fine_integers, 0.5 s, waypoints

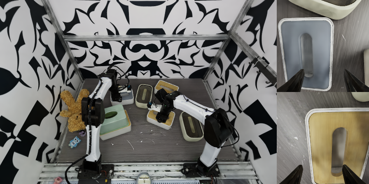R 303 -95 94, 7 11 -99, 89 -45 1, 72. L 474 197 97, 13 -25 -96, -98 -16 -9, 77. Camera -120 70 886, 63 -1 -78, -1 -100 1
30276,-9525,9431,-26236,-16153,-1783,7244,47379,19747,9748,22832,-19638,3979,7677

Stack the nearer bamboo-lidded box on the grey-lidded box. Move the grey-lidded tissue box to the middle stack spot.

30312,-8375,4337,-25903,-16387,-1807,7340,48460,18169,4379,22769,-19583,4060,7712
